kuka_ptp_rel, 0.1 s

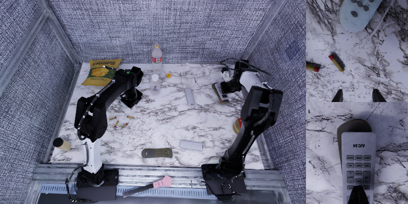R joints -17 117 87 -45 -8 -24, 437 -415 66, 30 4 -95, 13 -99 0, 0. L joints -27 120 101 -70 0 -71, 358 125 93, -1 0 -100, 70 -71 0, 35. Camera -100 20 882, 51 0 -86, -5 -100 -3

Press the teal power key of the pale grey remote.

R: PTP_REL {A1 0.00, A2 0.10, A3 -0.06, A4 0.14, A5 0.00, A6 0.00}
L: GRIP(34.5)
